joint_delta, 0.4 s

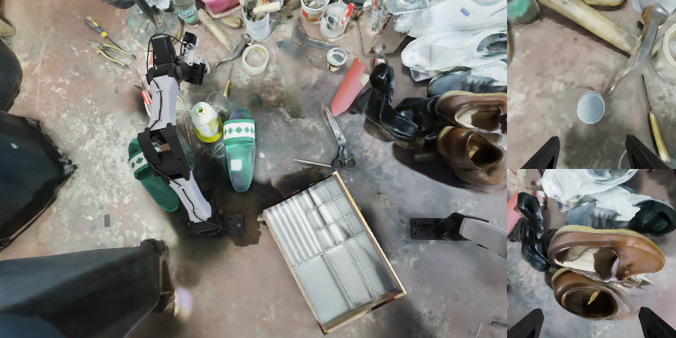R joints -12 77 100 -84 -5 -12, 281 -421 314, 47 1 -88, 2 -100 0, 92. L joints 12 126 103 -36 18 26, 542 443 91, 53 -20 -83, -33 -94 1, 65. Camera 71 157 1011, 12 9 -99, 1 -100 -9

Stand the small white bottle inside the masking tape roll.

L500518495522500499499
